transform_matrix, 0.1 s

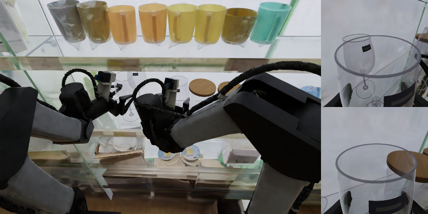R 360 -37 128, 91 -40 -10, -40 -92 1, 77. L 379 149 135, 78 -62 -8, -62 -78 -1, 77. Camera -88 0 513, 72 4 -69, 4 -100 -1
right matrix: 0.095 -0.402 0.911 0.360 -0.025 -0.916 -0.401 -0.037 0.995 0.015 -0.097 0.128; gripper: 0.077
left matrix: 0.060 -0.622 0.781 0.379 -0.056 -0.783 -0.620 0.149 0.997 -0.007 -0.082 0.135; gripper: 0.077

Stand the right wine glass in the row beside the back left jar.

right matrix: 0.083 -0.404 0.911 0.360 -0.040 -0.915 -0.402 -0.037 0.996 -0.003 -0.092 0.129; gripper: 0.067
left matrix: 0.061 -0.622 0.780 0.379 -0.056 -0.783 -0.620 0.149 0.997 -0.006 -0.083 0.135; gripper: 0.066
